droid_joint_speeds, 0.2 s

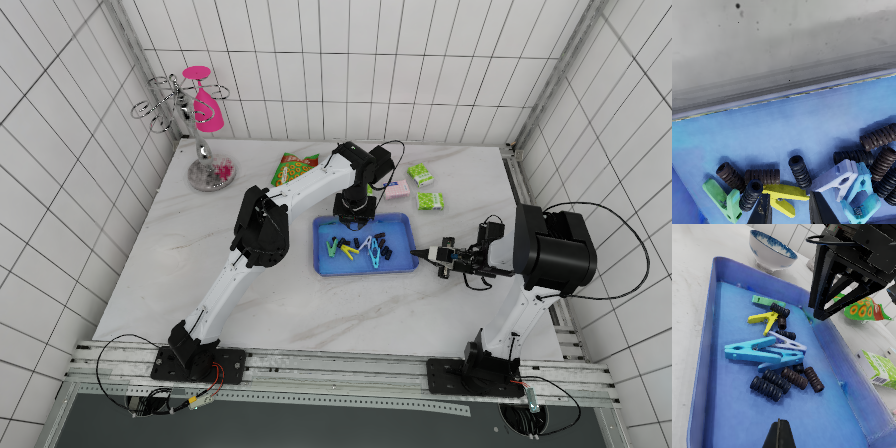R joints -11 107 32 7 -79 -95, 285 -193 52, 26 95 -18, 88 -15 46, 0. L joints -43 144 137 -81 0 -38, 358 -35 65, 3 -3 -100, -10 -99 3, 23. Camera -176 -15 833, 57 3 -82, 5 -100 -1

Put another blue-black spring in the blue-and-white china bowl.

[0.00, 0.00, 0.00, 0.00, 0.00, 0.00, 1.00, -0.02, 0.13, 0.23, -0.11, 0.00, -0.02, 0.76]
